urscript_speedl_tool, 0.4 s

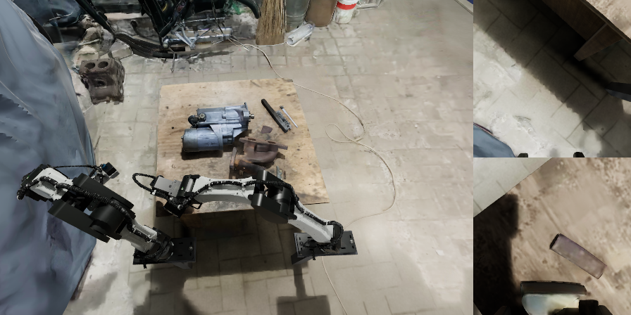R -211 885 296, -34 93 17, 47 1 88, 55. L -432 808 302, 29 91 31, 75 -1 -66, 29. Camera 900, 1 87 49, 100 -1 0

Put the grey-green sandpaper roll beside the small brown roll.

speedl(in_tool([-0.057, 0.067, -0.085, -0.12, 0.03, 0.25]), a=5) # right
rq_move(103) # right
speedl(in_tool([0.000, 0.000, 0.000, 0.00, 0.00, 0.00]), a=5) # left
rq_move(178) # left
